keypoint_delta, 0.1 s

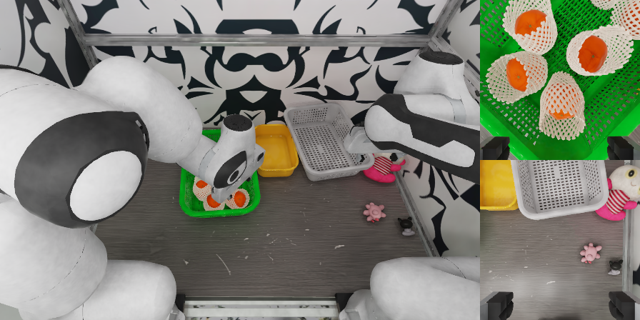R 366 536 431, 1 100 -2, 100 -1 2, 78. L 0 708 449, 1 100 0, 66 -1 75, 78. Camera 858, 0 79 62, 100 -1 0

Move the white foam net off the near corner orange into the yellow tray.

R500500500496500500504500500 L503506501503500504498499497
